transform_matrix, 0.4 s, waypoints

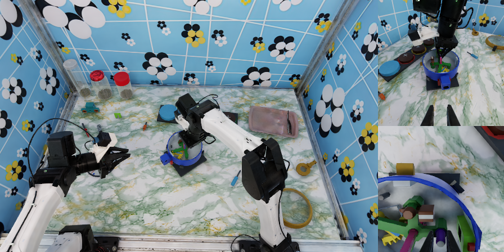R 366 -38 99, 15 11 -98, 60 -80 0, 15. L 250 177 215, 44 -83 -34, -88 -47 1, 15. Camera -93 -31 884, 56 1 -83, 2 -100 1
right matrix: 0.787 0.598 0.154 0.366 0.587 -0.802 0.115 -0.038 0.192 0.000 -0.981 0.099; gripper: 0.015
left matrix: 0.168 -0.881 0.442 0.250 -0.290 -0.473 -0.832 0.177 0.942 0.011 -0.335 0.215; gripper: 0.015

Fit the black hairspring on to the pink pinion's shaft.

right matrix: 0.789 0.592 0.162 0.362 0.580 -0.806 0.119 -0.048 0.201 0.000 -0.980 0.148; gripper: 0.014
left matrix: 0.167 -0.881 0.442 0.250 -0.290 -0.473 -0.832 0.177 0.942 0.011 -0.334 0.215; gripper: 0.014
